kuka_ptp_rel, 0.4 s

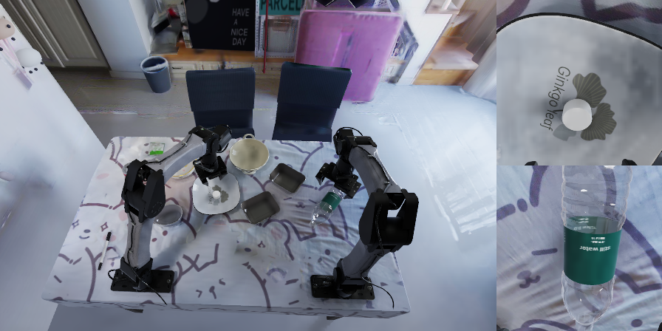R joints 2 96 81 -73 1 38, 306 -319 140, 1 -1 -100, -59 -81 0, 92. L joints -31 120 105 -75 1 -60, 350 123 106, 0 0 -100, 49 -87 -1, 52. Camera -174 -30 963, 57 2 -82, 3 -100 0

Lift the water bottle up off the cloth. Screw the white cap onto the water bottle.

R: PTP_REL {A1 -0.84, A2 -0.68, A3 -10.62, A4 9.76, A5 -0.09, A6 1.70}
L: PTP_REL {A1 -1.89, A2 -1.02, A3 -9.54, A4 8.32, A5 -0.06, A6 -0.13}
L: GRIP(52.1)
